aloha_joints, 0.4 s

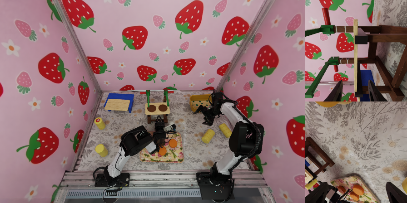R joints -6 101 79 -58 -24 37, 363 -276 123, 21 39 -90, -62 -66 -43, 94. L joints -55 126 48 78 -58 90, 369 17 108, 100 4 0, 0 0 -100, 42. Camera -116 63 893, 64 0 -77, -1 -100 0
[-0.967, 2.207, 0.835, 1.364, -1.010, 1.572, 0.45, -0.103, 1.760, 1.370, -1.010, -0.417, 0.654, 0.99]

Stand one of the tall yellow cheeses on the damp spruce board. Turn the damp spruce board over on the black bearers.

[-0.966, 2.207, 0.835, 1.364, -1.007, 1.569, 0.44, -0.132, 1.659, 1.272, -1.101, -0.174, 0.658, 1.00]
